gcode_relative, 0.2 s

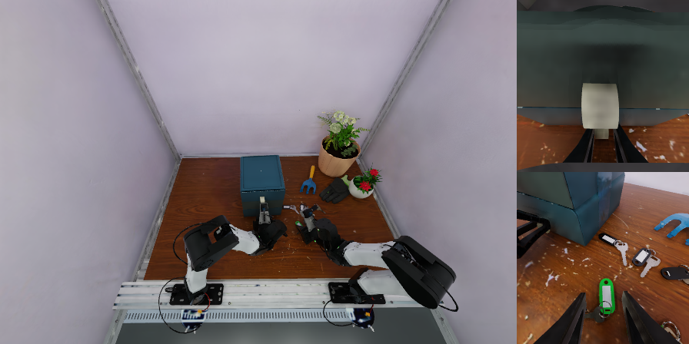R 269 -132 38, 72 42 -55, 51 -86 0, 43. L 316 43 39, 91 4 -42, 5 -100 2, 27. Camera -115 65 867, 65 0 -76, 0 -100 -1

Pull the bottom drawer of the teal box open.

T1 G91 G1 X0.0 Y0.0 Z0.0 A0.0 B0.0 C0.0 S42.9
T2 G91 G1 X0.4 Y0.3 Z-0.2 A0.0 B0.0 C0.0 S14.3
